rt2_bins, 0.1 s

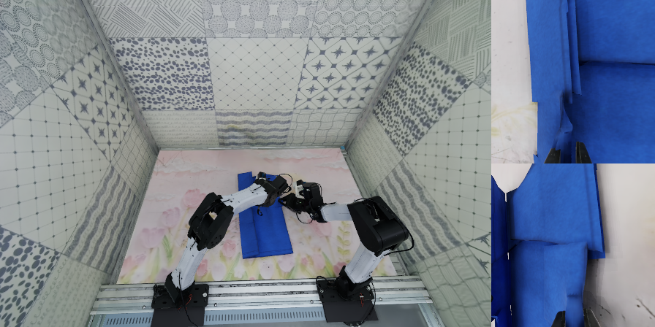R 368 -120 32, 51 61 -60, -7 -67 -74, 11. L 372 21 64, 50 25 -83, -5 -95 -32, 11. Camera -97 77 890, 64 -3 -77, -3 -100 1

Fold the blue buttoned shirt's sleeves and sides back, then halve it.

0 128 128 128 128 128 128 255 128 128 128 128 128 128 255
